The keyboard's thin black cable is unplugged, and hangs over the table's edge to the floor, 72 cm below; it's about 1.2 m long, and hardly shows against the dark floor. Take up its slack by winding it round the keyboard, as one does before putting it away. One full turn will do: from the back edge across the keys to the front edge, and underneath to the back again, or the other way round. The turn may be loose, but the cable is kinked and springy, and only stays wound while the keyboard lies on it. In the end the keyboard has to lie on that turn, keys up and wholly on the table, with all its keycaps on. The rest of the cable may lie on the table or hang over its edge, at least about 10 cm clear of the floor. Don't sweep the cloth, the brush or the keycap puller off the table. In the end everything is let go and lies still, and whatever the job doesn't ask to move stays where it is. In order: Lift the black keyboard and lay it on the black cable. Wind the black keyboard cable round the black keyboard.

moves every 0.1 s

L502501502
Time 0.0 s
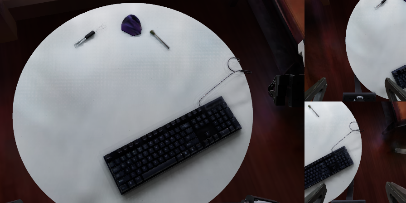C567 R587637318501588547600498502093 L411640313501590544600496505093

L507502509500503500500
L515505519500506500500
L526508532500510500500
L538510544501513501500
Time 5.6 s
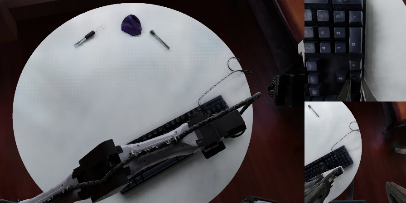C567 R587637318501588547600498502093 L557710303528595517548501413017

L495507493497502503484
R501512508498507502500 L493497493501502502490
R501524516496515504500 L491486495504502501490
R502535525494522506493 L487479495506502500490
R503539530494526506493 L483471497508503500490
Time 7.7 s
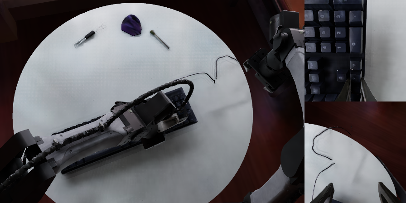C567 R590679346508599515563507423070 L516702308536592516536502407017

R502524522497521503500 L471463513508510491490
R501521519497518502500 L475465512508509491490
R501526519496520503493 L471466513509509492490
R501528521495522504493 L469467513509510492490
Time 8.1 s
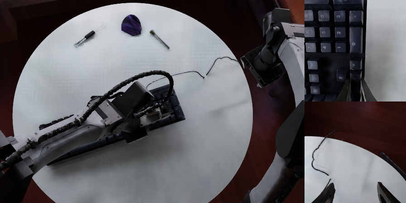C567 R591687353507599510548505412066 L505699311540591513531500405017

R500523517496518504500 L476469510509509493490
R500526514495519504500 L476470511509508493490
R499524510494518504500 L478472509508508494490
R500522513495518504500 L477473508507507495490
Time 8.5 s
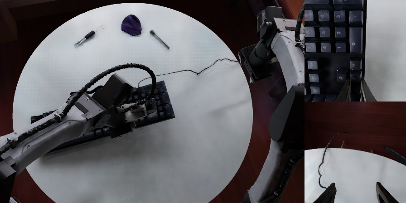C567 R591695359505600506532504405064 L497697313544589512526500403017

R500517507495514503500 L482474507508505496490
R499515502495512503493 L484476506508505496490
R499513501495511503493 L486477503507505496490
R500513503495510503500 L488477504507505496490
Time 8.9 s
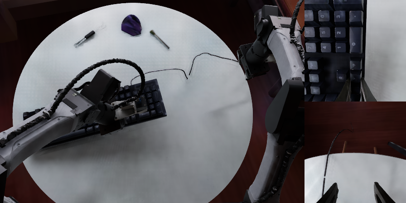C567 R591699363502600504522504403057 L491697315544589511524500403017

R500514501495509503500 L491476505508505496490
R501513499494508502500 L493475505508505496490
R501512497494508502500 L493475504508505496490
R502511499495507502500 L493476505508504496490
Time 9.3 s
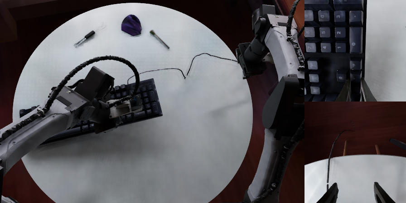C567 R591702365501600502516502401057 L488697315545589510522500403017

R502512498495507502500 L492476505508504496490
R502510496495506501500 L495476504508504496490
R503507495495505501500 L498477503508503496490
R503505494495503500500 L501477502508503496490
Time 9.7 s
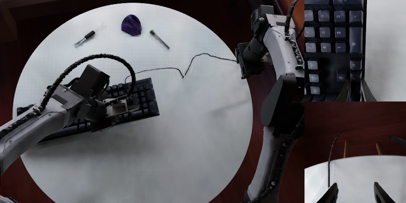C567 R590704366500600501512501401057 L486696316545589510521500402017

R503504494496503500500 L502477502508503496490
R503505493496502500500 L502477503508503496490
R503505492496502500500 L502476503508502496490
R503505493496502500500 L502478503507502496490
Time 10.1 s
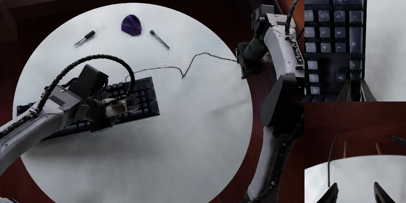C567 R591704365500600500511500401057 L486693316547588512520503402017

R502505494497501500500 L502485503505501497490
R501504496 L501493502503501498490
L501499502
L500500502
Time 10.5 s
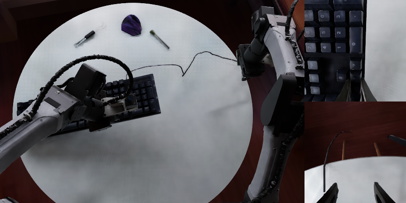C567 R591705364499600498510498401057 L486691316548587514519505402017

L501500502
L501500503
R497500511503505500500 L501500502
R495501523506510500500 L501499502
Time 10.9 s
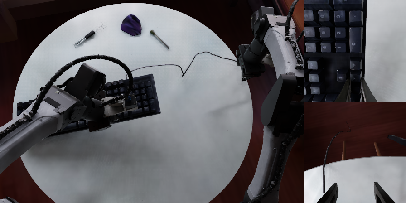C567 R591705365499600498508498400057 L486691316548586514519505402017

R493500532508514500500 L501499502
R492499534509514501500 L501500502
R491498530509513501500
R490497521507509501500
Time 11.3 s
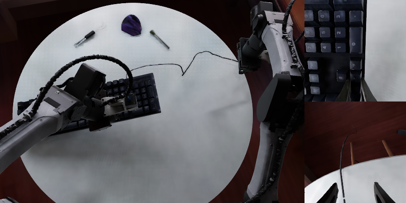C567 R591706372500600504494504400057 L486691317549586515519506402017

R490497520506507501495
R491497520506506501495
R492497520506505501500
R491498516505505501500
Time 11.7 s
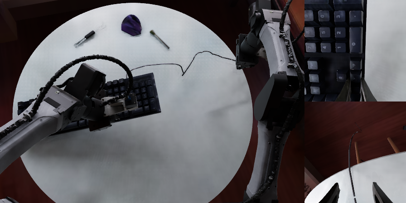C567 R591706376500600508487508401053 L486691317549586515519506402017

R490497515505504500500
R490497516505504500500
R491497516505504500500
R493497514504502500500
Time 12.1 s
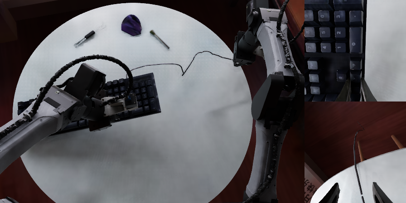C567 R589706379500599511482511402053 L486691317549586515519506402017

R495497509503501500500
R495497506
R495497504
R495497504
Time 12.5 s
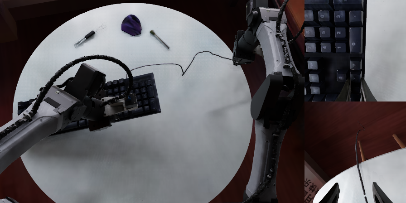C567 R589706380500599512481511402053 L486691317549586515519506402017

R495497504
R495497504
R496497504
R498497503
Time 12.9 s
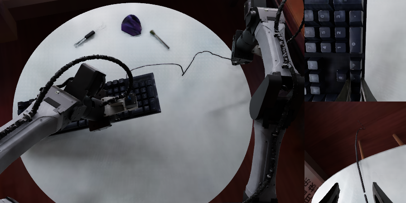C567 R588706380500599512482512402053 L486691317549586515519506402017

R500497503
R501499501
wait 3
R501503500500496499500
R501505499500492499500
R501507498500490498500
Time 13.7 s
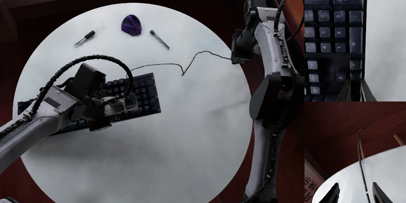C567 R588707381500599513484512402053 L486691317549586515519506402017

R500509496500490498494
R500507497501490498494
R501500500502491498500
R501495503504493499500
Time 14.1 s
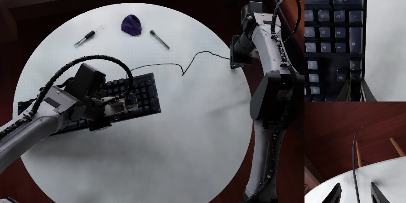C567 R587712379500599510492510401048 L486691317549586515519506402017

R501498503503495499500
R500500500500500500500
hold
hold
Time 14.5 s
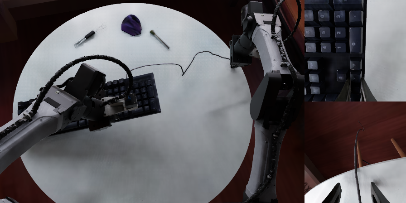C567 R587711379500599511493511401047 L486691317549586515519506402017

hold
R500502499500500500460
R500502499500499500460
R500502498499499500473
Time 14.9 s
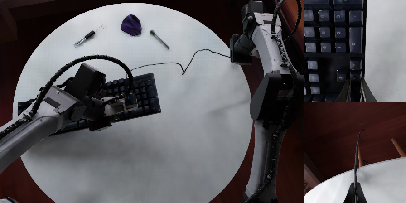C567 R587711379500599512493511401004 L486691317549586515519506402017

R500502498499499500495
R500502498
R500502498
R500502498
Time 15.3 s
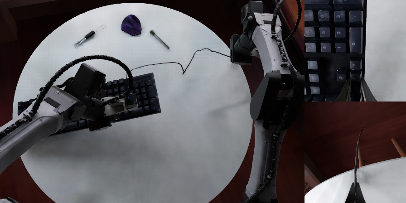C567 R587711379500599512493511401002 L486691317549586515519506402017

R500502498
R500502498
R500502498
hold
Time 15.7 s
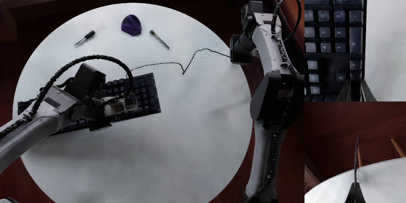C567 R587711379500599511493511401002 L486691317549586515519506402017

hold
R500487493501497499499
R500473487502495499499
R500462484504493499499 L500501500
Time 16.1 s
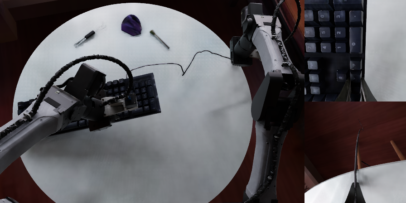C567 R588711377501599511496511401002 L486691317549586515519506402017

R499450480504492500499 L501501501500500501490
R499442482507491500499 L502502501
R499437484509490500499 L502503502
R498437482510490500499 L504502503500499501490
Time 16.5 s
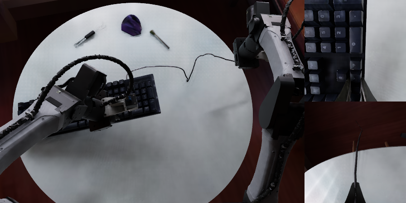C567 R587700370501599512505512401002 L486692316548587513519505402017

R499439481510490500499 L505501504
R500444479509490501499 L506501505
R501446477508490501499 L507500507502499501490
R502448474508490502499 L509499509503499502490
